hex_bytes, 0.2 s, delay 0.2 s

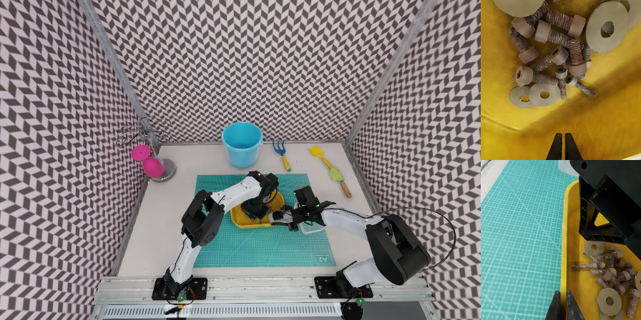R 128 820 313, -79 62 -3, -15 -15 98, 7. L 43 829 338, -5 99 -16, 79 -6 -60, 4. Camera 882, -1 78 63, 100 2 0

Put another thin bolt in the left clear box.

800800800800800800F8E82B80F84C8247EE833D6B
